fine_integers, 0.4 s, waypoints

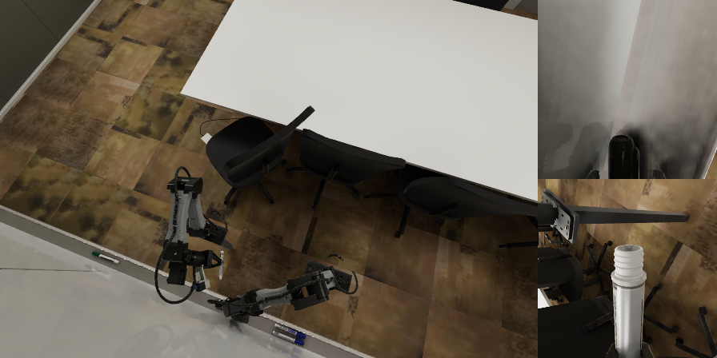R 112 -153 180, -15 70 -70, 29 -64 -71, 13. L 288 -21 21, 48 -20 -86, -87 -22 -43, 32. Camera 92 55 1305, -33 -12 -94, -34 94 0
11194,-15256,18044,-23036,-4256,292,1291,28841,-2097,2104,-22108,18486,-7648,3207

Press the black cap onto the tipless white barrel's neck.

11193,-15252,18038,-23058,-4260,278,0,28657,-1611,918,-22163,18639,-7236,2290
